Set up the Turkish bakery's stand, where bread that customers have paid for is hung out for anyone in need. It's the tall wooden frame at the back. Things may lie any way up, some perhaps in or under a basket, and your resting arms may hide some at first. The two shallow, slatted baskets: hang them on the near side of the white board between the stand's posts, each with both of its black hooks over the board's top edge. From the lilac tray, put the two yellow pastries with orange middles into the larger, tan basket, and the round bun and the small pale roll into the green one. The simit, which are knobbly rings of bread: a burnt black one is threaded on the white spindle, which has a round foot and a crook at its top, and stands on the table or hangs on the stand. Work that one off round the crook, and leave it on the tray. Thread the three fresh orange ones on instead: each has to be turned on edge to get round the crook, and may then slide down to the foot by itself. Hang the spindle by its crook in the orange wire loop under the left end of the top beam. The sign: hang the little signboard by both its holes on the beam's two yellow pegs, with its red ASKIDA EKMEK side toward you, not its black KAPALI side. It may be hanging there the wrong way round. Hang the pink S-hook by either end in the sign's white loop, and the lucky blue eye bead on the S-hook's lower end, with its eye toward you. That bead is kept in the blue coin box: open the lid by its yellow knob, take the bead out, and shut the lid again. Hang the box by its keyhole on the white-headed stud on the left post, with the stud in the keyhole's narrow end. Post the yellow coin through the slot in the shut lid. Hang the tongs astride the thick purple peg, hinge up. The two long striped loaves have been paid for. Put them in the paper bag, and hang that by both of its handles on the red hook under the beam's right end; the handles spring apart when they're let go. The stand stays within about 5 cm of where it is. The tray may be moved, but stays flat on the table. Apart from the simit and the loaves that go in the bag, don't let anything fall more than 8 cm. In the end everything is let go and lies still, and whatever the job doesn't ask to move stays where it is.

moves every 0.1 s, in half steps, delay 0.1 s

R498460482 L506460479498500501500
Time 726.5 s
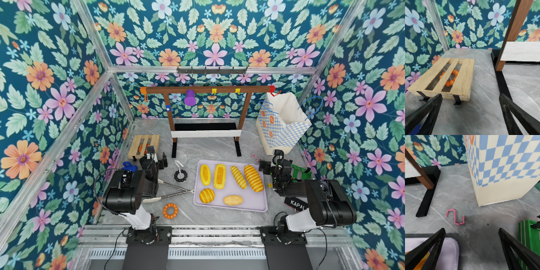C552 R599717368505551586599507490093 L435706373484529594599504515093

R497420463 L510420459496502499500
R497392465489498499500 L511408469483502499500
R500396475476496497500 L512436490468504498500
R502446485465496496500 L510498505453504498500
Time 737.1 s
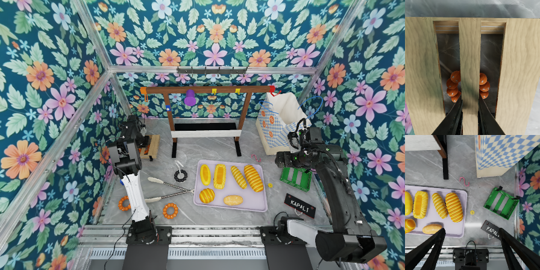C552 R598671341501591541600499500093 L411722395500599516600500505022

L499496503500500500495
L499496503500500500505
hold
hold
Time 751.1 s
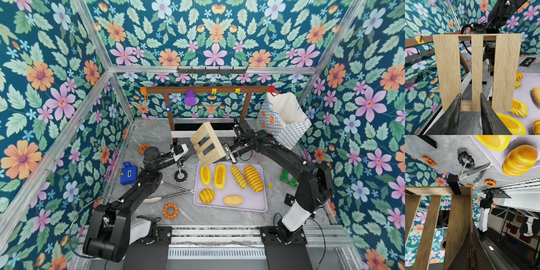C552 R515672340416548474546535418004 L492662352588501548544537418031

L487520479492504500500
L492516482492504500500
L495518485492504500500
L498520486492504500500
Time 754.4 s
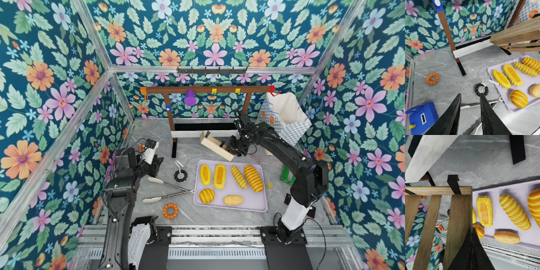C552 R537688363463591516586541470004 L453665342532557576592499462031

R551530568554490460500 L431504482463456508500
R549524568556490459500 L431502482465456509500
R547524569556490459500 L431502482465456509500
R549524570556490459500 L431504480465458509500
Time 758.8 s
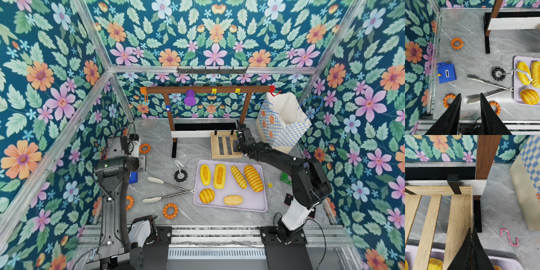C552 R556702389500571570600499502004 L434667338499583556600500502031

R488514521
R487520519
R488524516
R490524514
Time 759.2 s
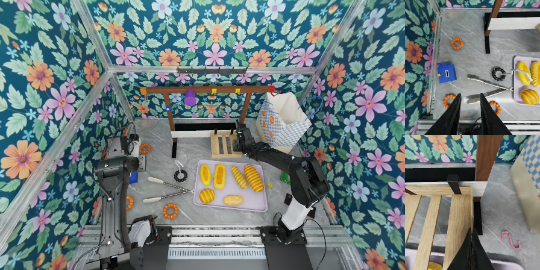C552 R556703390499571571600499501004 L434667338499583556600500502031

R490522509
R492522509
R492522509
R492522509
R492522509
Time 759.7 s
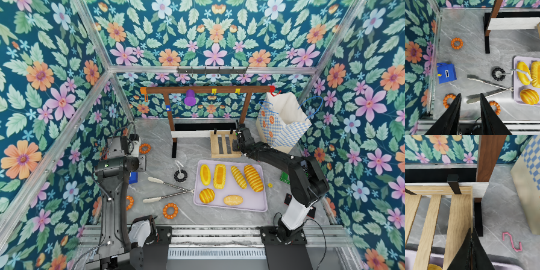C552 R555703391499570571600499502004 L434667338499583556600500502031

R494518506
R495510506
R495506506
R495502506
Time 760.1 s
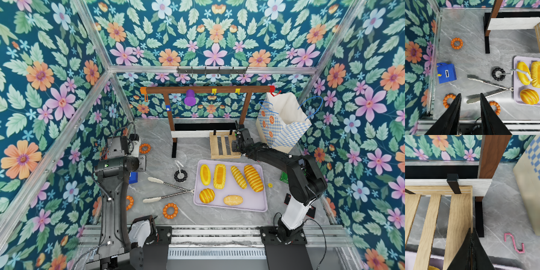C552 R555705391499571570600499503004 L434667338499583556600500502031

R497500505
R497502505
R497500505
R497500505
R497502505
R497502505
R497500505
R497500505
R497502505
R497500505502500499525
R497500505502500499525
R498500501500500500516
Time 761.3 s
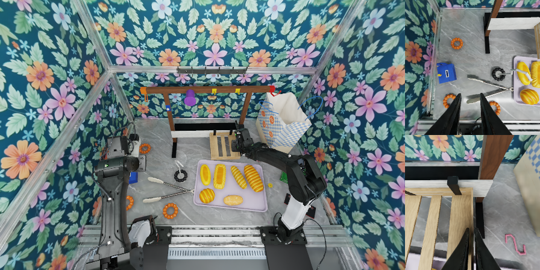C552 R554705392498570571600500503020 L434667338499583556600500502031

R503498495
R502498493
R502498493
R502484479
R501470464
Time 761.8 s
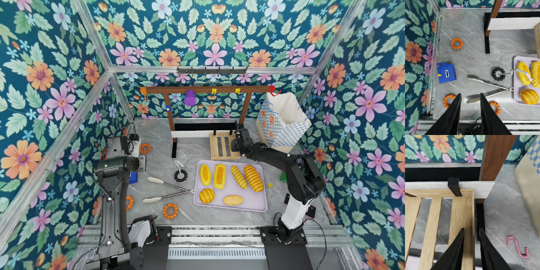C552 R554706392498570571600500503028 L434667338499583556600500502031

R503448442
R504428427
R494444408494502500500
R487472399487506498500
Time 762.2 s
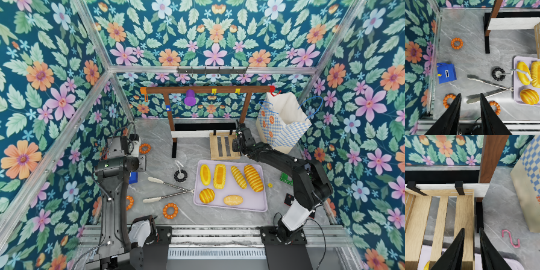C552 R554697387497569572600501504028 L434667338499583556600500502031

R486502404480508496500
R484526402475512495500
R483536405474516496500
R480534404474518498500
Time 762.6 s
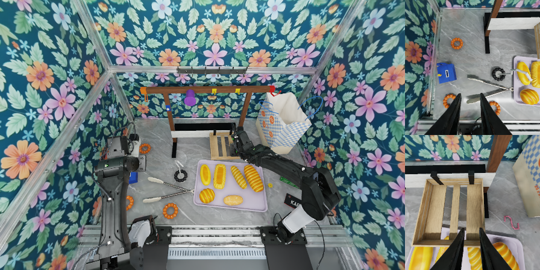C552 R548695375496573568600502503028 L434667338499583556600500502031

R476530405477518499500
R477528409479520498500
R477524413479520498500
R474530418482520497540
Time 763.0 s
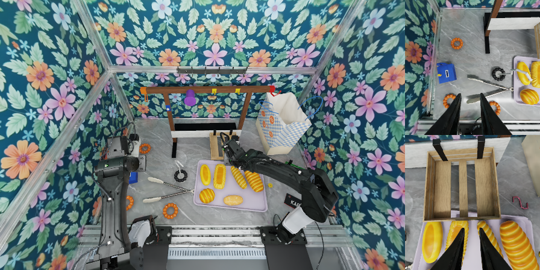C552 R540699361498580559600503499028 L434667338499583556600500502031

R472540425484520495540
R476550430485518492538
R490540449487516492518
R496532461491514492509
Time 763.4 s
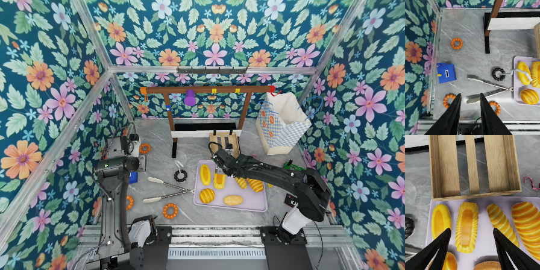C552 R533704350500585553600504494079 L434667338499583556600500502031

R497526470495514491500
R495528470497510490500
R497528470496508489500
R503522476498508488500
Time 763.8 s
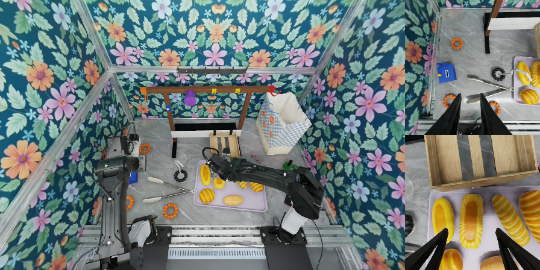C552 R529708346501586551599504490084 L434667338499583556600500502031

R506520479498508488500
R507518481498506488500
R509516481498506488500
R509516481498506488500
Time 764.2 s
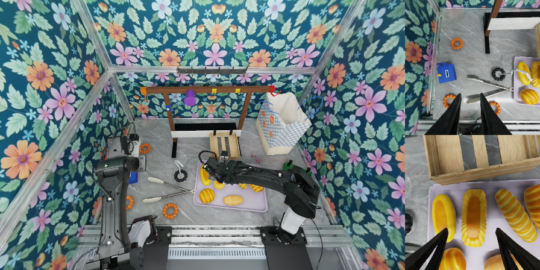C552 R527710344503587550599504488084 L434667338499583556600500502031

R507516483498504488500
R512512486498504488500
R515510489498504488500
R518506490500504487500
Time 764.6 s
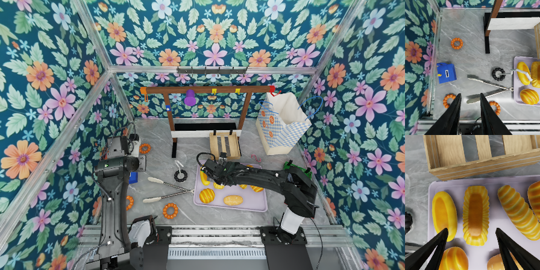C552 R525711343503587549599504487084 L434667338499583556600500502031

R518506490500502487500
R518508490500502487500
R518508490498502488500
R516508491498502488500
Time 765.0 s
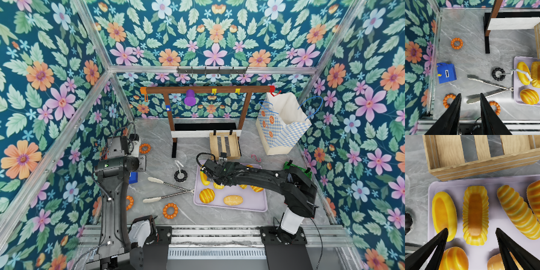C552 R526711343504587550599503486084 L434667338499583556600500502031

R513506494500500492500
R508502498
R504498499
hold
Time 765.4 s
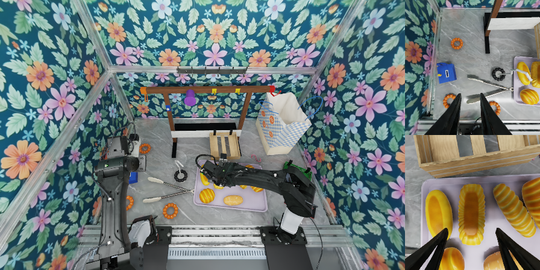C552 R527712342508587549599499486084 L434667338499583556600500502031

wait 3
R500522513500502500500
R501540525
R500544527
R501544525
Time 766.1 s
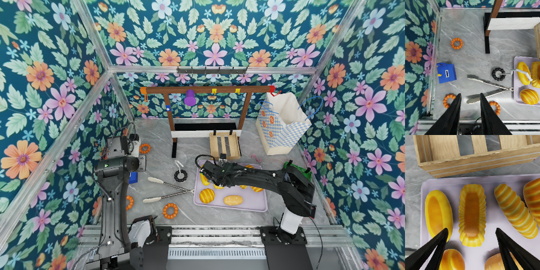C552 R527714343508586550599499486084 L434667338499583556600500502031

R501536523
R500530521
R500530521501502502500
R502532518
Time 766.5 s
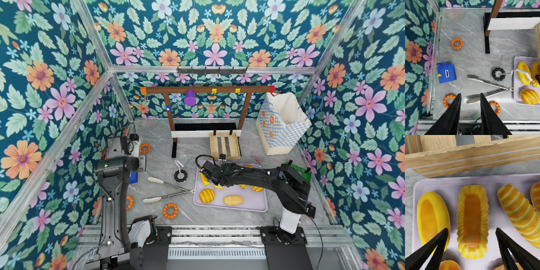C552 R527718345509586550599498485084 L434667338499583556600500502031

R503530518
R503530518
R505528517
R503530518
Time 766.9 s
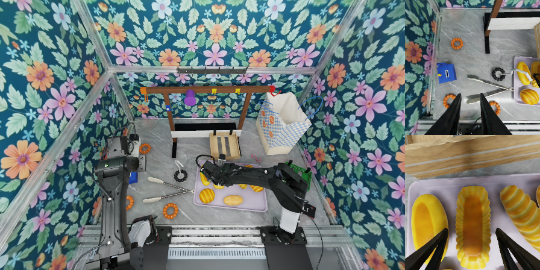C552 R527721347509586550599499485084 L434667338499583556600500502031

R505530515
R505530515
R505530515
R504526513
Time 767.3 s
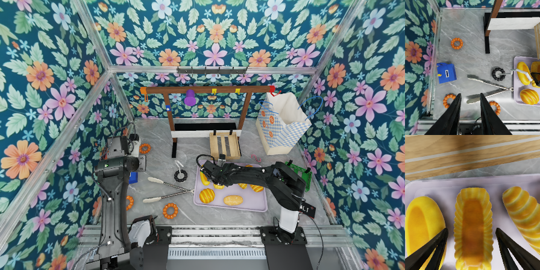C552 R527723348509586550599499484084 L434667338499583556600500502031

R503522510
R502516508498500501495
R502516506496500501495
R504516505496500501495
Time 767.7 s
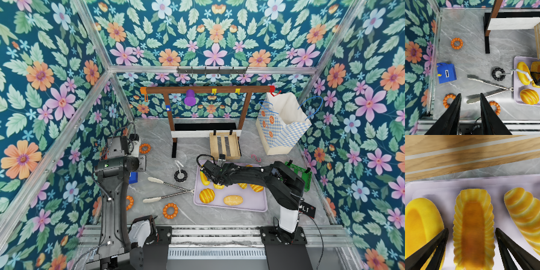C552 R527724349509586550599499485081 L434667338499583556600500502031

R504516505496500501495
R501512504496500501495
R500510500496498501495
R497506499498498501495
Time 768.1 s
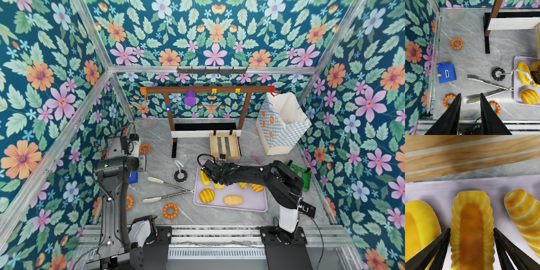C552 R528725350510586550599498484074 L434667338499583556600500502031

R497502499498498501495
R499502498500500500495
R499500498500500500495
R500500500500500500495
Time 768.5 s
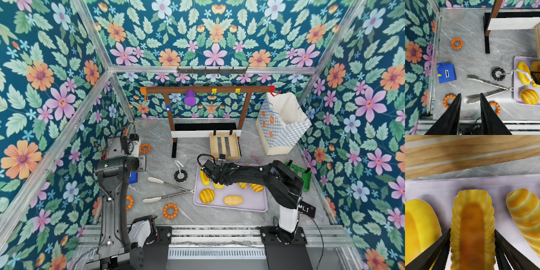C552 R528726350509587549599499485067 L434667338499583556600500502031

R500500500500500500495
R500500500500500500495
R500500500500500500495
R500500500500500500495
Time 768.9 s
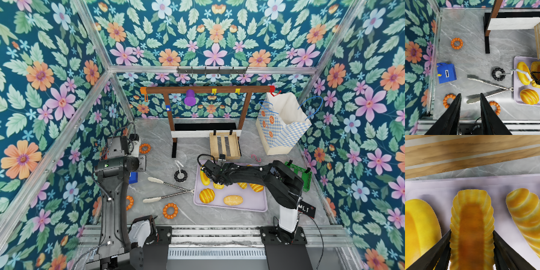C552 R528726350509587549599498485061 L434667338499583556600500502031

R500500500500500500495
R500500500500500500495
R500500500500500500495
R500500500500500500495
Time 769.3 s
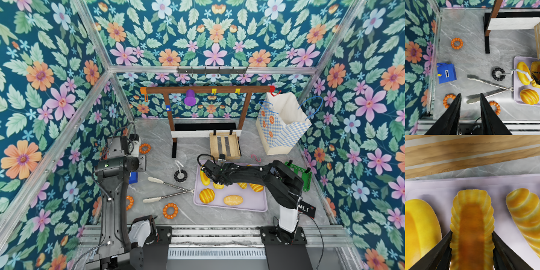C552 R528726350509587549599499485058 L434667338499583556600500502031

R500500500500500500508
hold
hold
hold
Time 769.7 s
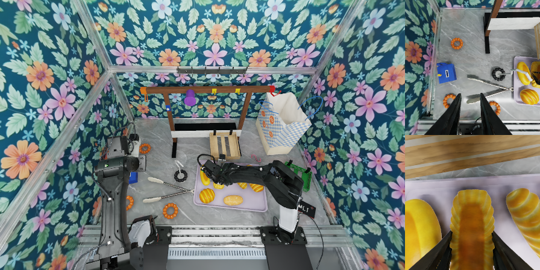C552 R528726350509587549599498485058 L434667338499583556600500502031

hold
R501490496
R501482491
R503472489
R507464487
R510450486
R512440484
R515428483504500499500
R519422481506500498500
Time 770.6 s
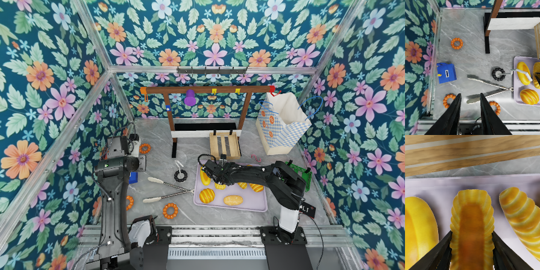C552 R530724348511587548599496485058 L434667338499583556600500502031

R519398475513498500500
R521376468520494502500
R510360497525490507500
R505360530524488509500
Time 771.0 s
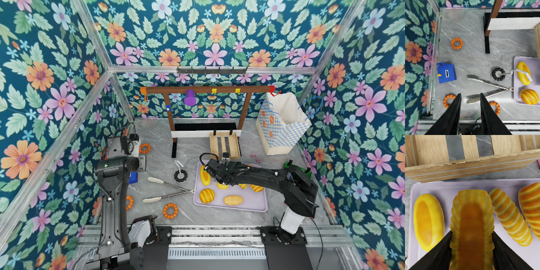C552 R531712344508586551599498488058 L434667338499583556600500502031

R501394565518488503500
R495418583510488499500
R493434590505488496500
R485454585496484495500
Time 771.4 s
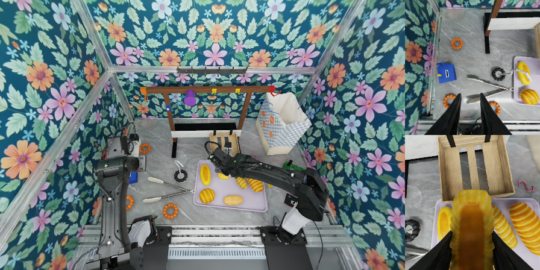C552 R531697354502582558600503492058 L434667338499583556600500502031

R481464579492482494500
R482466569490482495500
R482468571492482496500
R485474572495484497500
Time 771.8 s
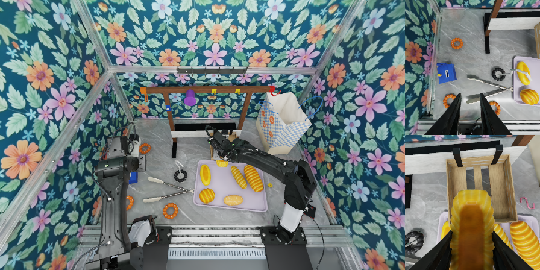C552 R529693368501584555600501497058 L434667338499583556600500502031

R485480574497486497500
R487500573501490497500
R490514568504492499500
R490518556506494500500
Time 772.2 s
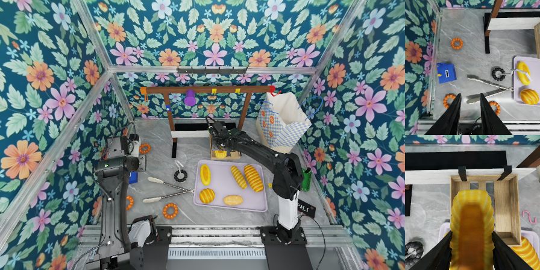C552 R527695380501585553600498502058 L434667338499583556600500502031

R487508546509496503500
R482494537513496508500
R480484529514496510500
R483486526511498509500
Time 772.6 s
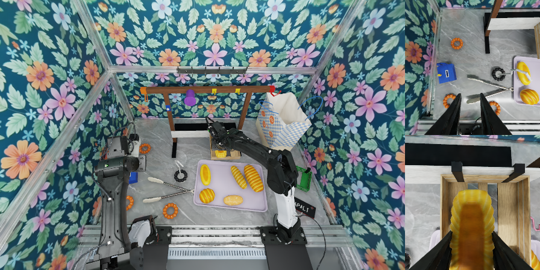C552 R528701385502585552600496503058 L434667338499583556600500502031

R489496518508500506500
R492502515506500505500
R494504514506500505500
R494504514506500505500
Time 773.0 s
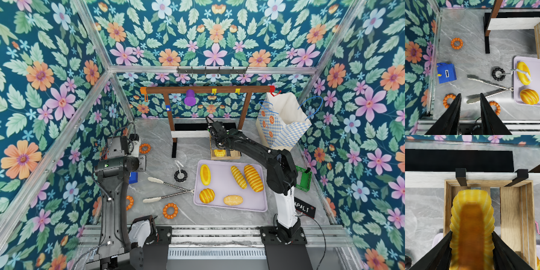C552 R527701386500584554600497504058 L434667338499583556600500502031

R494506514506500505500
R493508513
R493512513
R495510512
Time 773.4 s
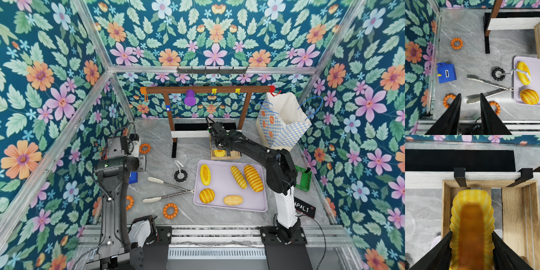C552 R527703387500584554600498503058 L434667338499583556600500502031

R495510512
R493510513
R493504513
R493498511
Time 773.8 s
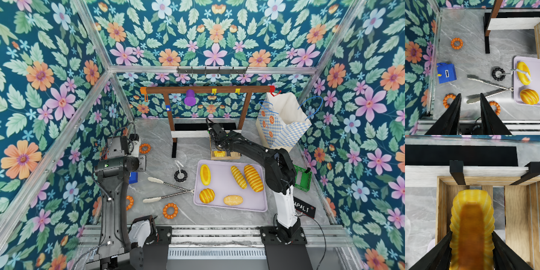C552 R527706387500584554600497503058 L434667338499583556600500502031

R493494511504500505500
R493492511
R493492511
R493492511
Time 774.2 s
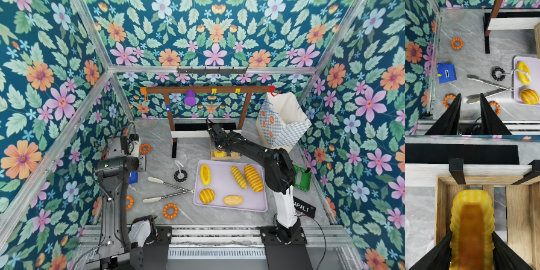C552 R527707388500584554600498504058 L434667338499583556600500502031

R493490511
R494490508
R494492506
R494492506
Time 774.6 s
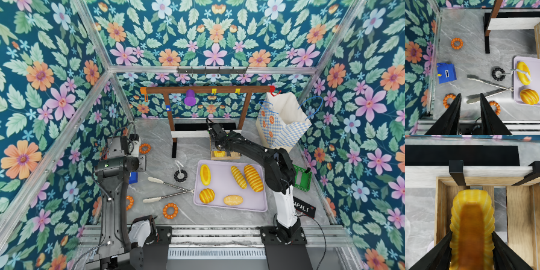C552 R527707388499584554600498503058 L434667338499583556600500502031

R495492504
R497492503
R496494501
R498496501
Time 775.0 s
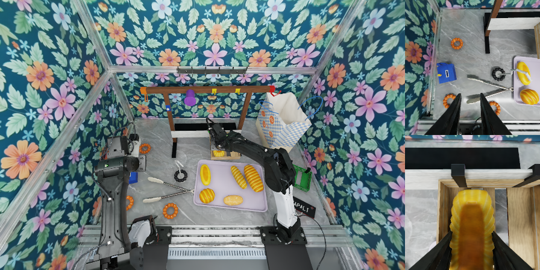C552 R526706389499583555600499503058 L434667338499583556600500502031

hold
hold
hold
R502498499499500498514
R502498499499500498512
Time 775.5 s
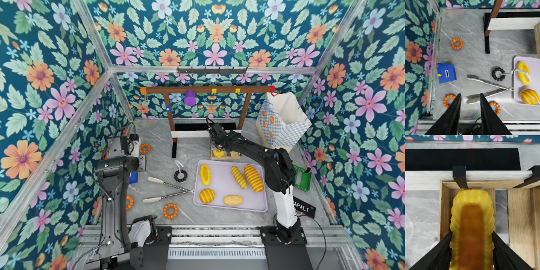C552 R526706389498583555600500503060 L434667338499583556600500502031

R502500499499500498506
R503504495
R503506495
R503506495
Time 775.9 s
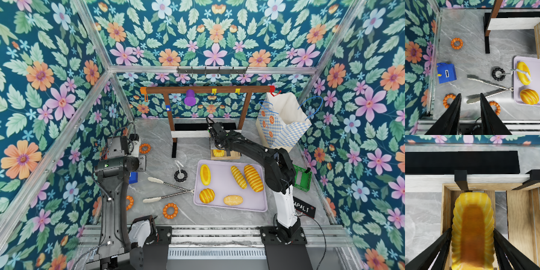C552 R526705390498583556600500503070 L434667338499583556600500502031

R503498491
R502490487
R503478482
R505468482
R502454480
R501442477
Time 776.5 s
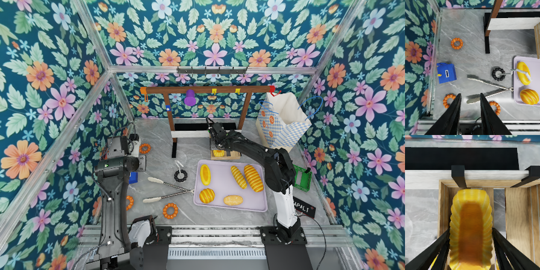C552 R527705388500584554600498503070 L434667338499583556600500502031

R500422466
R501404456
R494410435499498504500
R487426418495498506500
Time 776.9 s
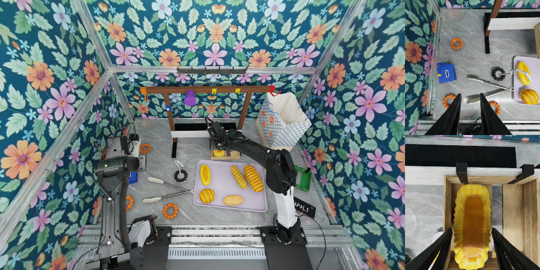C552 R526701384500585552600497505070 L434667338499583556600500502031

R485450406489498506500
R478482404484500503500
R476506403480500502500
R476524403475500500500
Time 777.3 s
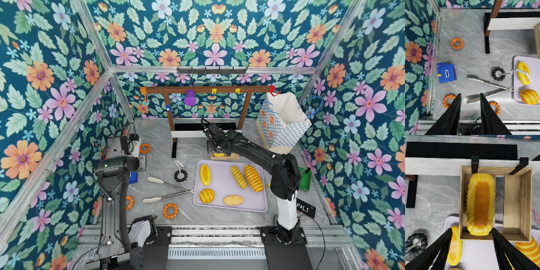C552 R521695374497587549600499507070 L434667338499583556600500502031

R474534405475500500500
R471542408474502498500
R471548415474502498500
R483546432478502496500
